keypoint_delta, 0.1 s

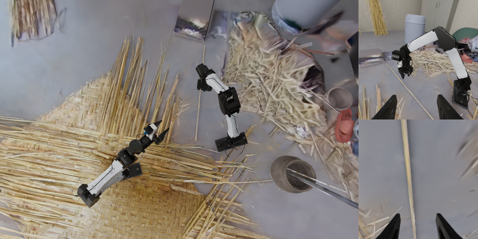R 170 1387 475, 1 100 1, 99 -1 -14, 50. L -84 1043 156, 74 9 67, 67 -10 -73, 54. Camera 1480, 0 98 18, 100 0 0

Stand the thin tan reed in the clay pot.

R487503499503500492495499496 L500500500503500496497501503
